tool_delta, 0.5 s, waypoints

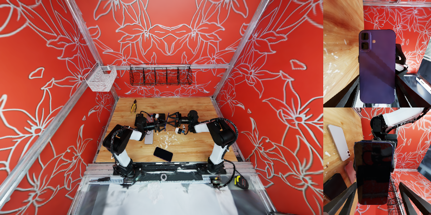R 57 689 457, -100 0 3, 0 -100 -1, 93. L 23 699 421, 99 1 15, 1 -100 3, 71. Camera 867, -1 76 65, 100 1 0

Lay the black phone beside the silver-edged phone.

R570468501523487578501 L504470391543546522487
